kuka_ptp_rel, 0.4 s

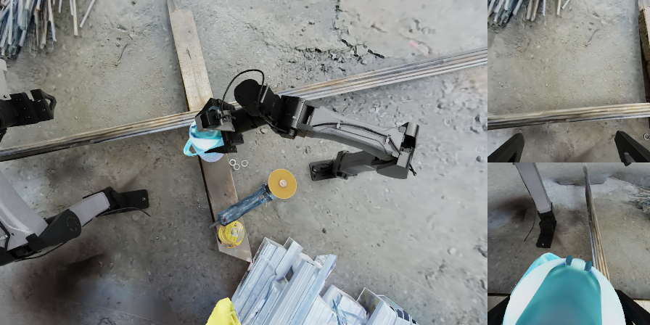R joints 62 89 80 -22 -29 -18, 144 44 309, -8 89 -44, 100 9 1, 91. L joints 13 78 104 -87 8 10, 273 442 340, 49 -1 -87, 2 -100 2, 92. Camera 8 -6 972, 7 -6 -100, -16 -99 5

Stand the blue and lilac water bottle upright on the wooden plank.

R: PTP_REL {A1 -0.69, A2 -0.66, A3 4.87, A4 -7.66, A5 0.51, A6 -0.93}
R: GRIP(92.0)
